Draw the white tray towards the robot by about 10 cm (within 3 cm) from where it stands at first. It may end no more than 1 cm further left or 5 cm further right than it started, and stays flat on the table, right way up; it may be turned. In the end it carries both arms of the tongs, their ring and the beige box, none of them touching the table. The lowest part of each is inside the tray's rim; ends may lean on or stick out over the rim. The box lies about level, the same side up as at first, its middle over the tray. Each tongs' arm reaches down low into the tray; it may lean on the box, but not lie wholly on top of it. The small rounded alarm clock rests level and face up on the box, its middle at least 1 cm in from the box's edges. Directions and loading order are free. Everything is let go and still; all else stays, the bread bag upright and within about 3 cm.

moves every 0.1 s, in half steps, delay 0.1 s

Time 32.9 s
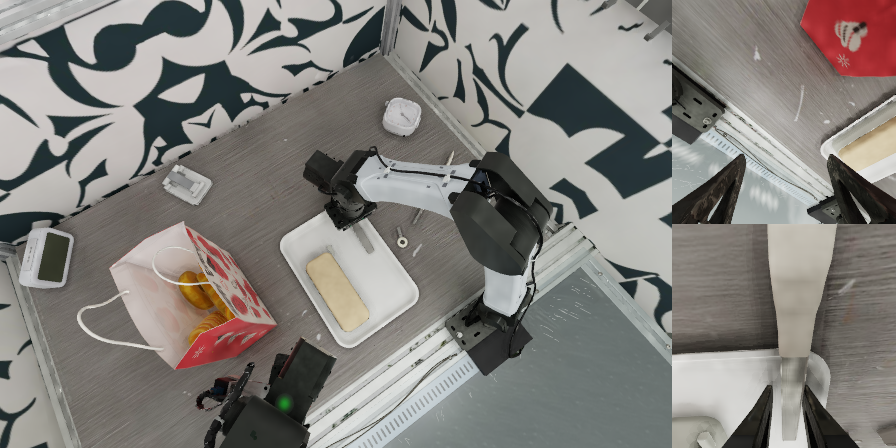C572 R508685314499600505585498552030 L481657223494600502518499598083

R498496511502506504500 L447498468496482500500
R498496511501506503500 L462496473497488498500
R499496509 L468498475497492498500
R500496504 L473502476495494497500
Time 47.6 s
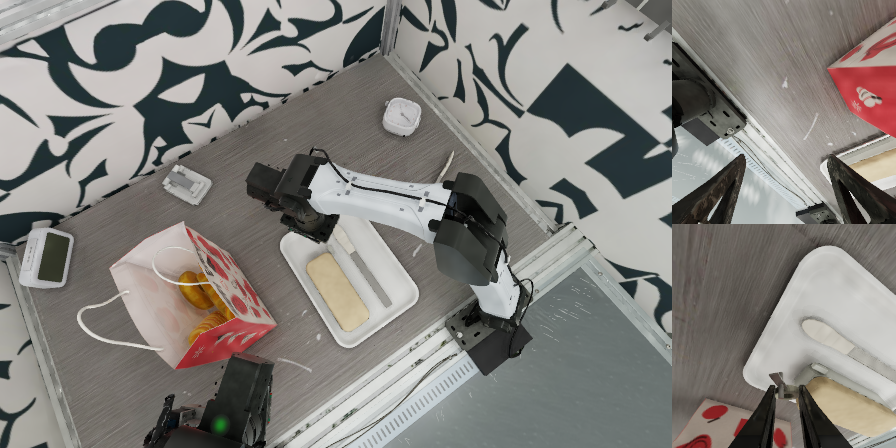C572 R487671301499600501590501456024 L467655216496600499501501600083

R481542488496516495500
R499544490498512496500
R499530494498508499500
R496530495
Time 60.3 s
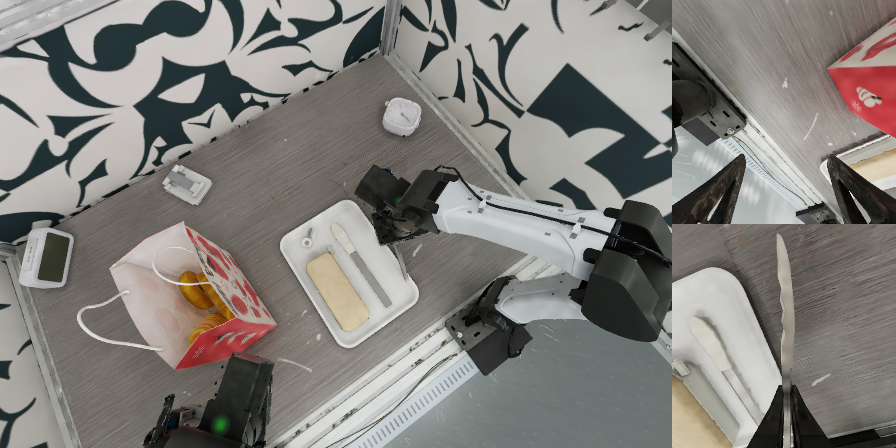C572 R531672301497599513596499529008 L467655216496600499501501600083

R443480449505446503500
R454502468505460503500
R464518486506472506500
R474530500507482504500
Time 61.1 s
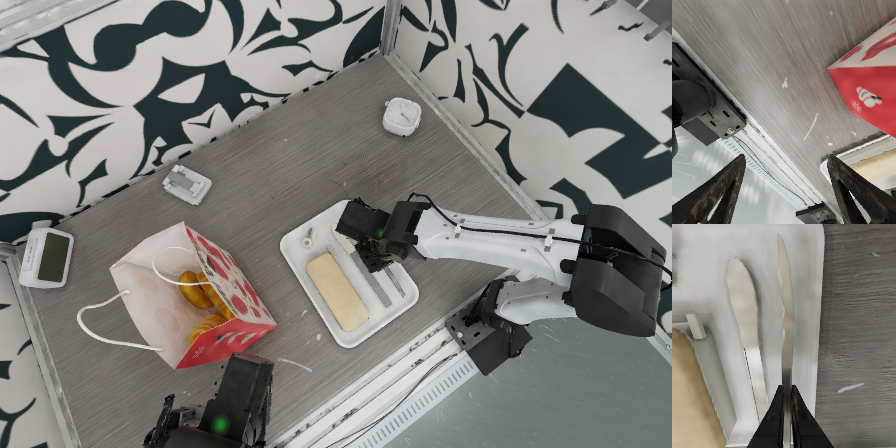C572 R523678291494599512585499552008 L467655216496600499501501600083

R490514505505492503500
R490510505505492503500
R490508505505492503500
R490508505505492503500
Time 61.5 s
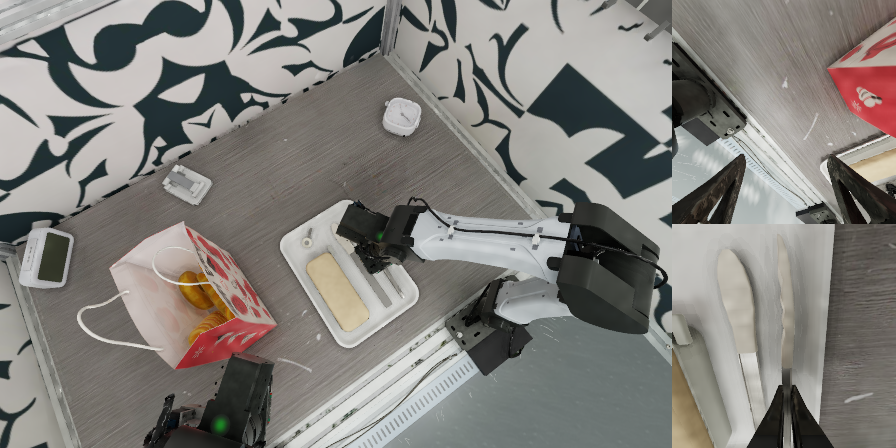C572 R523682291494599512585499552008 L467655216496600499501501600083

R490508505505492503500
R490502505505492503500
R490496505505492503500
R490492505503492502500
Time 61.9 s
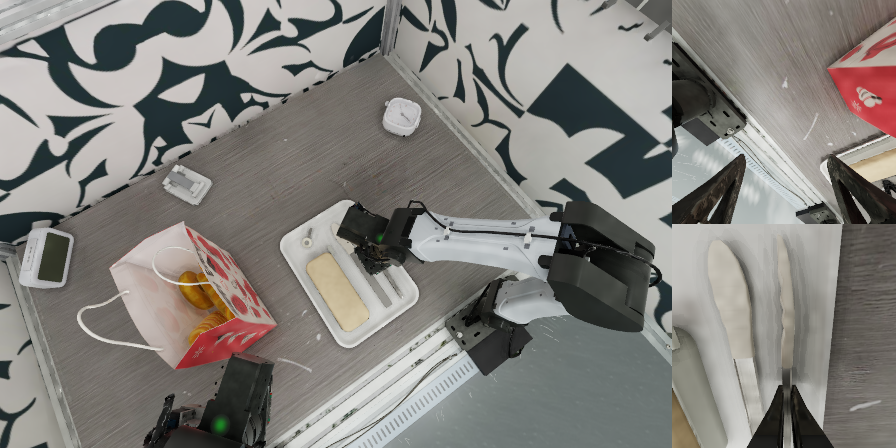C572 R523684291493599512585500552008 L467655216496600499501501600083

R491492503504492500500
R492492505504492500500
R492492505504492500500
R492492505504492500500
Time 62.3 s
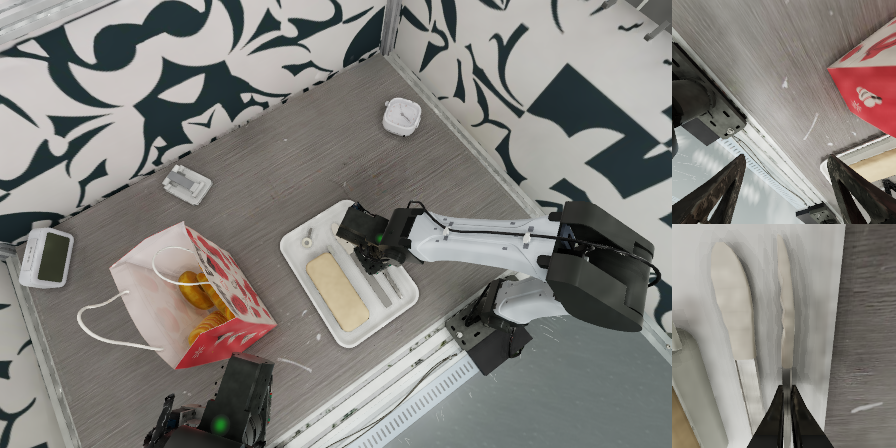C572 R523684291493599512585500553008 L467655216496600499501501600083

R494492506504494500500
R494492506
R494492506
R494492506
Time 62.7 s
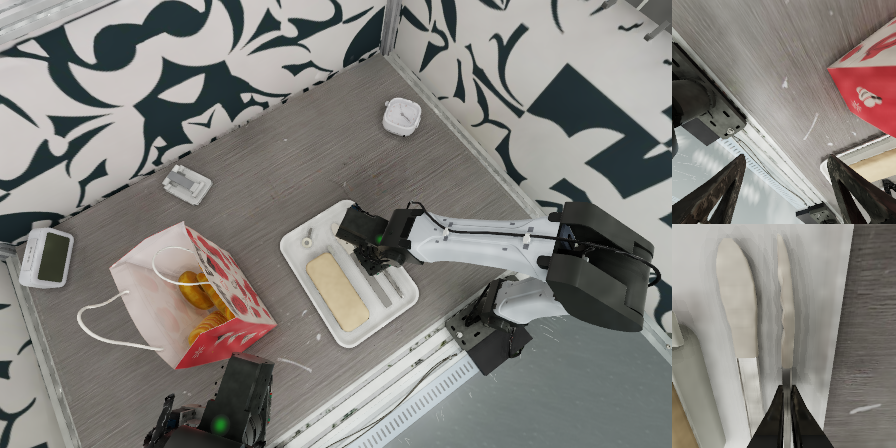C572 R523684291493599513583499555008 L467655216496600499501501600083

R495492504
R498494503
hold
hold
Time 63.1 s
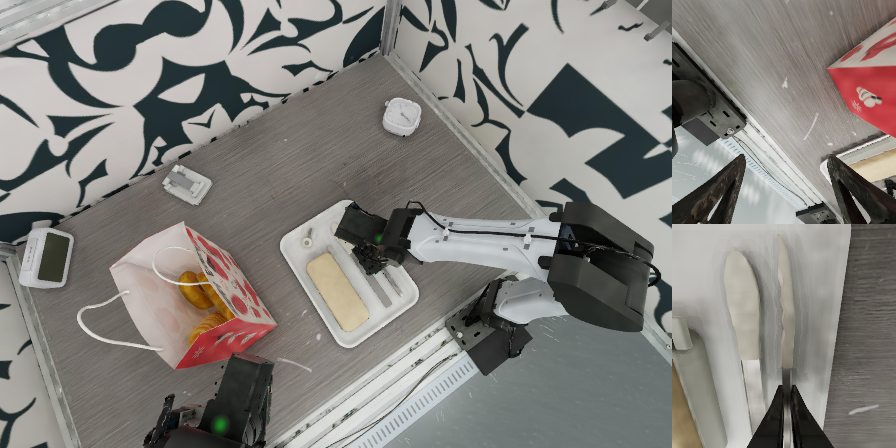C572 R522683292492599514583499556008 L467655216496600499501501600083

hold
R503498499500502500518
R503498499500502500518
R503480499500502500512
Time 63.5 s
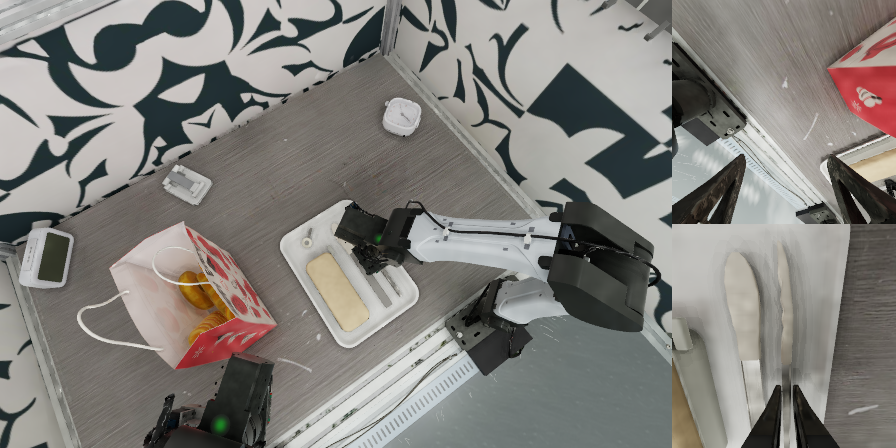C572 R522683292492599514583499556018 L467655216496600499501501600083

R501460498
R505426508499498502500
R509402515
R527422536500492500500
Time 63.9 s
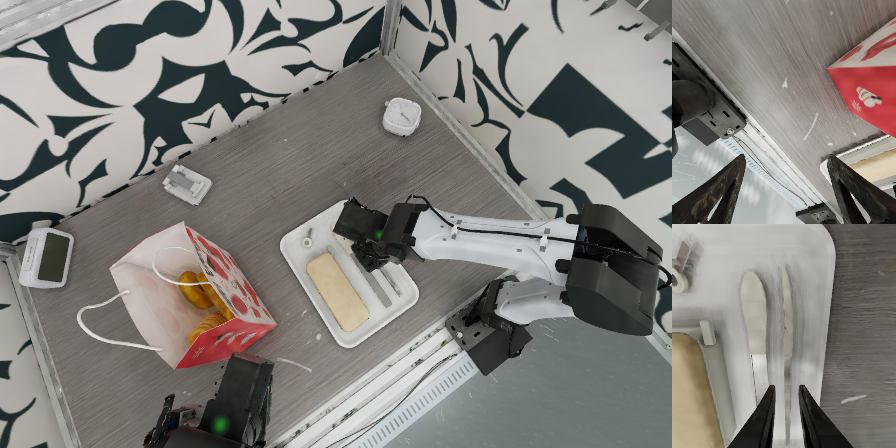C572 R520676293490598515583500556024 L467655216496600499501501600083

R542452553499488497500
R555488562499482494500
R551502566498476496500
R539500568501472503500
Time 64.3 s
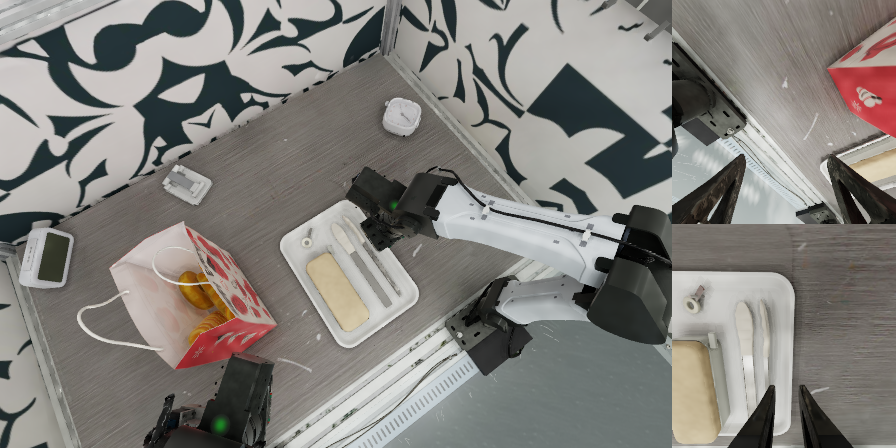C572 R526667303490598517582498558024 L467655216496600499501501600083

R530500572501470506500
R523498574503470509500
R519498578505468510500
R516502582505468510500
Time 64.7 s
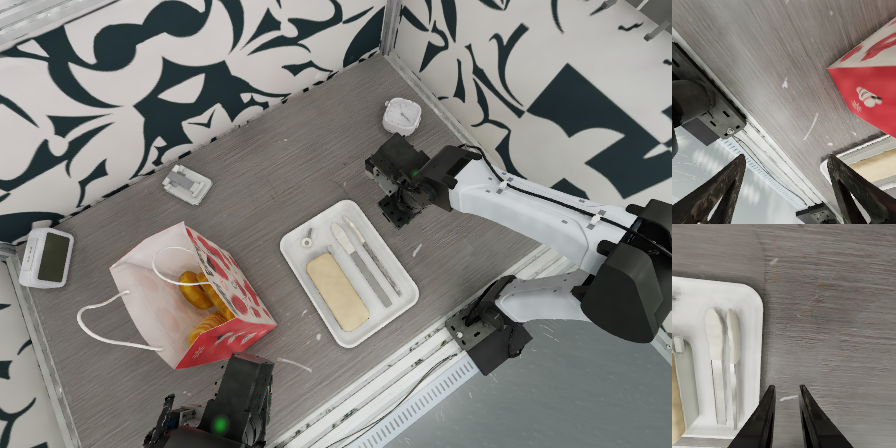C572 R534666314488598517576498565024 L467655216496600499501501600083

R516506582503468509500
R515506584504470512500
R515504584504470512500
R515502584504470512540
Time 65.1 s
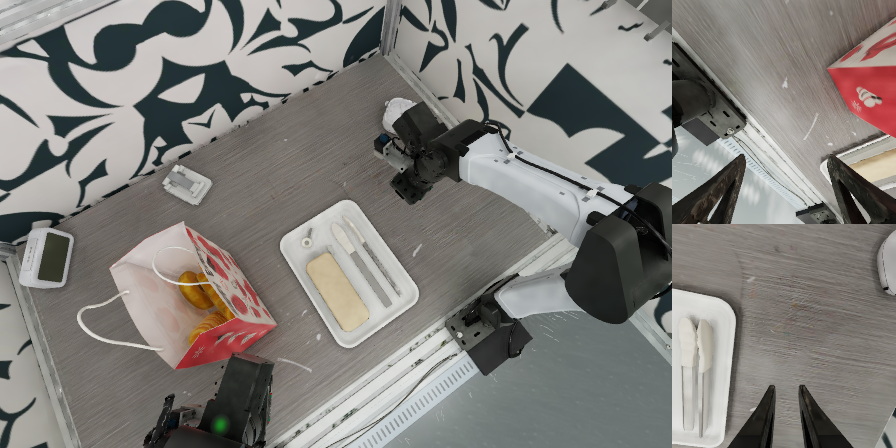C572 R539666328485597518569498572024 L467655216496600499501501600083

R515502584504470512540
R518504583503470514540
R520506580503470514529
R521506578503470514520
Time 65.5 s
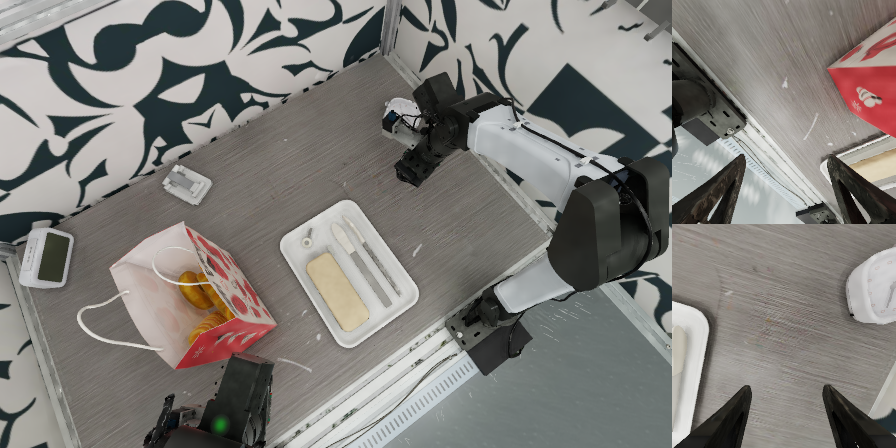C572 R544665342480596518561498579079 L467655216496600499501501600083

R521506575501470513506
R520508572500470514500
R521510571499470513500
R524512566496472514500
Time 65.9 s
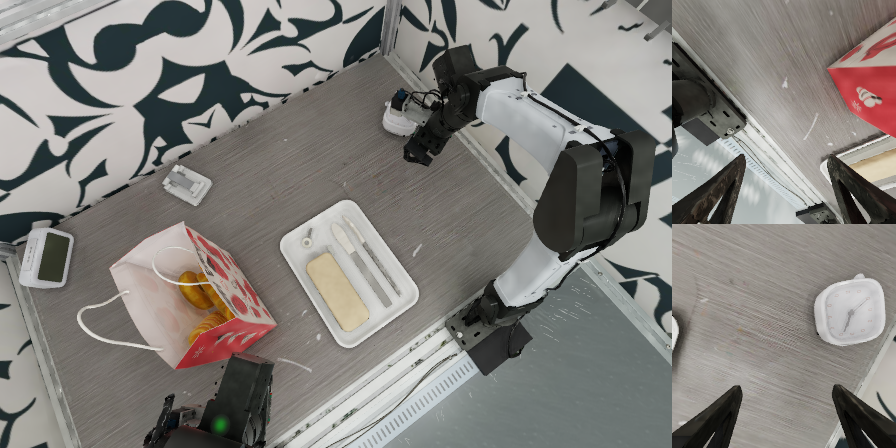C572 R549665356474595520552497585091 L467655216496600499501501600083

R524512566496472514500
R523512557496474514500
R519514545494476513500
R514514533491480513500
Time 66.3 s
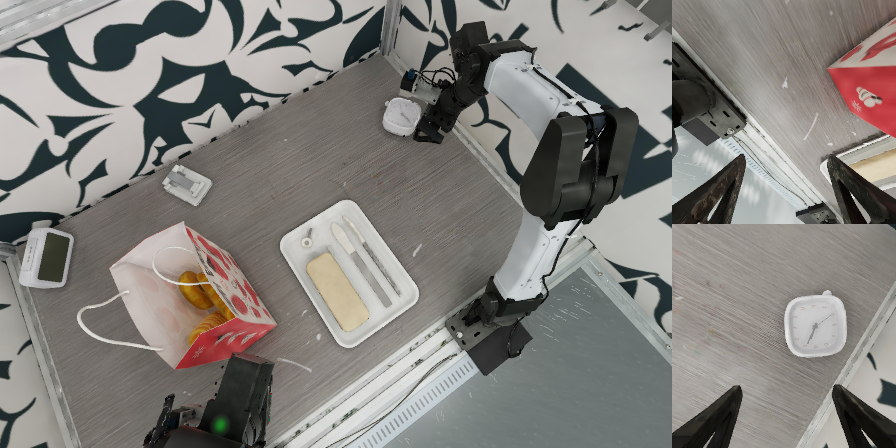C572 R554664370470593519543496590091 L467655216496600499501501600083

R506516513491484511500
R505516508491486511500
R505518503491488511500
R505516510492490512500
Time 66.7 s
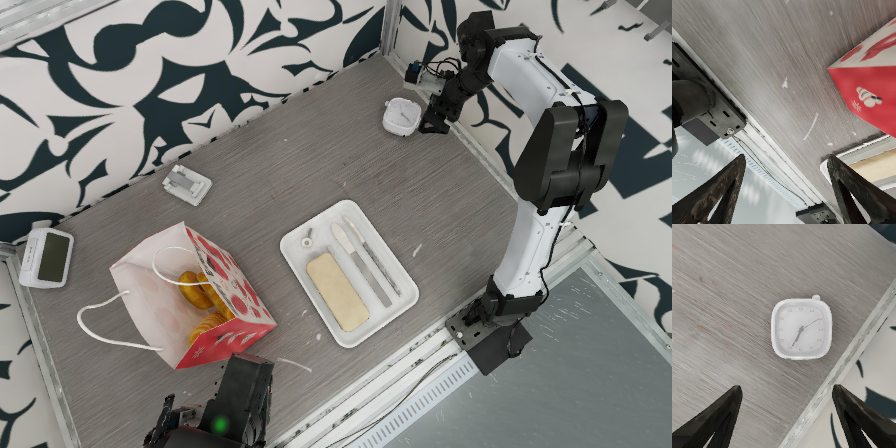C572 R556664375467593517537496593091 L467655216496600499501501600083

R506518509491494511500
R505518508491494511500
R503518507491494511500
R503518507490494512500
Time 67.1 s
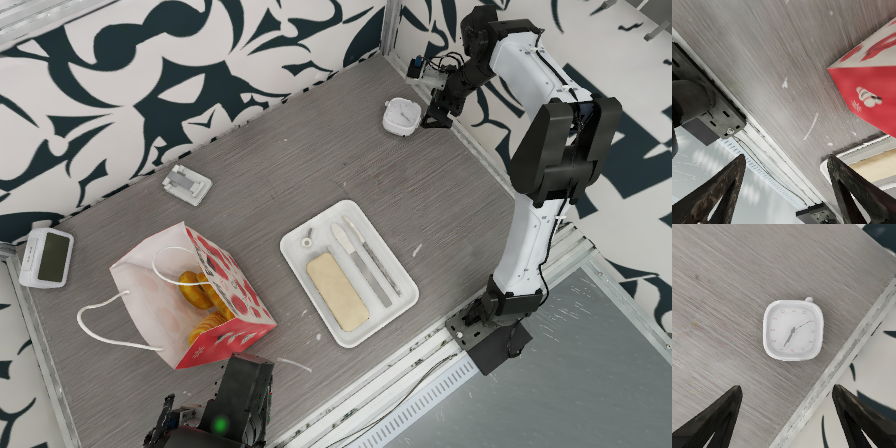C572 R557664378466593516534496594091 L467655216496600499501501600083

R505518503490494512500
R503520499491496511500
R500520493491498511500
R497520491491498511500
